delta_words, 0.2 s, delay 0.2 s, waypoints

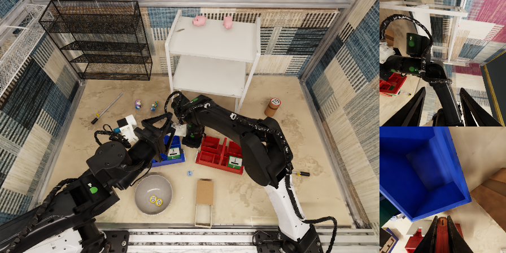R 3 713 349, -6 100 -1, 27 3 96, 19. L -59 443 275, 57 6 82, -3 -99 10, 60. Camera 744, -1 86 52, 100 1 0

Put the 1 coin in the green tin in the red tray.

R left 3 up 22 away 4 tipaway 2 tipleft 1 close 6 L right 0 tipaway 0 close 1
